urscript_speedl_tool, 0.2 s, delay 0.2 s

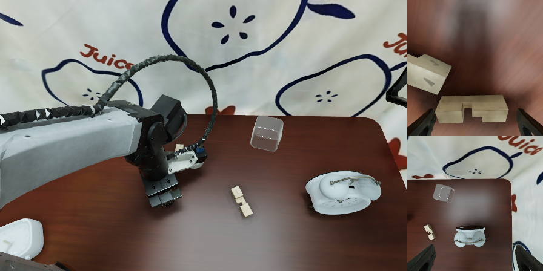R 288 238 203, 2 87 49, 100 0 -6, 93. L -117 529 194, -2 100 -3, 41 -2 -91, 93. Camera 552, -3 85 53, 100 4 0

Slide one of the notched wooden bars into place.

speedl(in_tool([0.000, 0.000, 0.000, 0.00, 0.00, 0.00]), a=5) # right
rq_move(0) # right
speedl(in_tool([-0.002, -0.002, 0.002, 0.00, 0.04, 0.00]), a=5) # left
rq_move(0) # left
